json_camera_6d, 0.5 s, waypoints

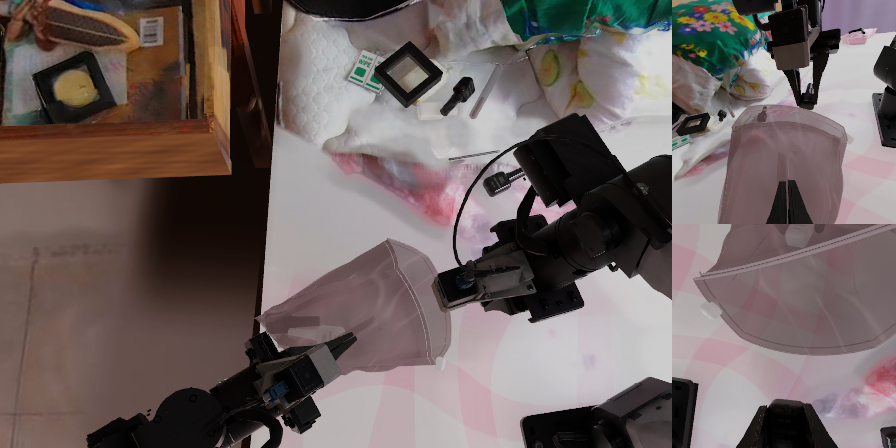R 167 76 695, -38 42 83, -31 -90 31, 26. L 9 122 658, 84 -45 30, 50 86 -11, 3. Camera 815, 0 -29 -96
{"right": {"position": [0.167, 0.076, 0.695], "rotation": [-0.872, 0.140, -0.470, -0.311, -0.899, 0.309], "gripper": 0.026}, "left": {"position": [0.009, 0.122, 0.658], "rotation": [0.209, -0.245, -0.947, 0.501, 0.858, -0.112], "gripper": 0.003}}

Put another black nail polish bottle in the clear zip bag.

{"right": {"position": [0.158, 0.067, 0.676], "rotation": [-0.839, 0.172, -0.516, -0.337, -0.909, 0.244], "gripper": 0.000}, "left": {"position": [0.009, 0.122, 0.658], "rotation": [0.209, -0.245, -0.947, 0.501, 0.858, -0.112], "gripper": 0.000}}
